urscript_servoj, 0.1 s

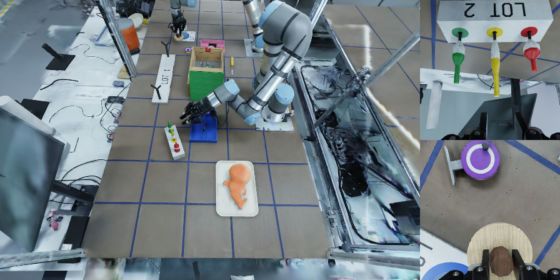R joints 78 -57 83 -118 -90 -133, 703 -391 90, 0 0 -100, 86 51 0, 25. L joints -51 -102 -135 27 75 -171, 576 578 224, 81 32 -49, -37 93 0, 33. Camera 455 1131 1014, -2 -48 -87, -100 -1 3
servoj([1.3568, -0.9902, 1.4450, -2.0579, -1.5725, -2.3191]) # right
rq_move(179) # right
servoj([-0.8882, -1.7856, -2.3531, 0.4727, 1.3098, -2.9765]) # left
rq_move(157) # left

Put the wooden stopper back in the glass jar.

servoj([1.3423, -1.0395, 1.4010, -1.9690, -1.5723, -2.3343]) # right
rq_move(254) # right
